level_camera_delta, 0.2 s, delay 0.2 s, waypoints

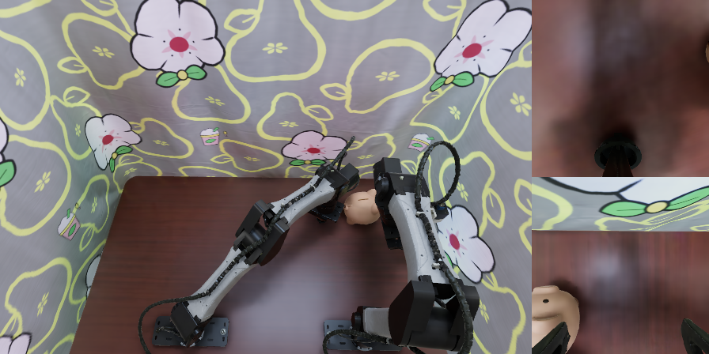R 349 739 311, 45 89 -1, 1 -1 -100, 92. L 180 892 421, 5 100 4, 87 -2 -49, 1. Camera 908, -1 84 55, 100 1 0

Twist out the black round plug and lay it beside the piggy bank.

R500500500500500501501 L500498500500500499507
